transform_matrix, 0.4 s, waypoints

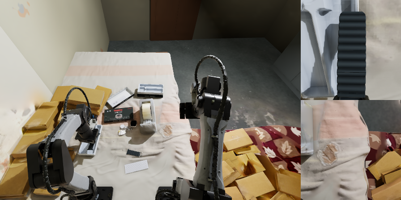R 276 -256 310, 49 -1 -87, 0 -100 2, 93. L 242 249 73, -4 -1 -100, -6 -100 2, 23. Camera -94 -64 849, 63 -1 -78, 0 -100 1
right matrix: 0.870 0.005 0.492 0.276 0.013 -1.000 -0.013 -0.256 0.492 0.018 -0.870 0.310; gripper: 0.093
left matrix: 0.997 -0.062 -0.038 0.242 -0.062 -0.998 -0.013 0.249 -0.037 0.015 -0.999 0.073; gripper: 0.023

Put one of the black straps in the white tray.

left matrix: 0.999 -0.030 -0.012 0.249 -0.030 -1.000 -0.002 0.254 -0.012 0.003 -1.000 0.067; gripper: 0.018
